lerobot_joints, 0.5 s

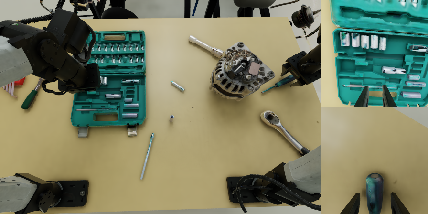R joints -24 119 86 -52 4 40, 362 -488 21, 4 -10 -99, -90 -43 1, 45. L joints -21 93 69 -55 -3 -27, 306 200 93, 19 -2 -98, 9 -100 3, 20. Camera 67 -3 554, 34 -2 -94, -2 -100 1
{"right_j1.pos": -24.1, "right_j2.pos": 118.6, "right_j3.pos": 85.5, "right_j4.pos": -52.4, "right_j5.pos": 4.5, "right_j6.pos": 40.3, "right_grip.pos": 48, "left_j1.pos": -21.5, "left_j2.pos": 92.8, "left_j3.pos": 68.7, "left_j4.pos": -55.3, "left_j5.pos": -3.0, "left_j6.pos": -26.6, "left_grip.pos": 22}

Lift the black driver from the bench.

{"right_j1.pos": -24.3, "right_j2.pos": 119.0, "right_j3.pos": 85.3, "right_j4.pos": -51.3, "right_j5.pos": 4.5, "right_j6.pos": 40.0, "right_grip.pos": 48, "left_j1.pos": -29.9, "left_j2.pos": 90.1, "left_j3.pos": 68.8, "left_j4.pos": -66.6, "left_j5.pos": 1.6, "left_j6.pos": -42.2, "left_grip.pos": 20}
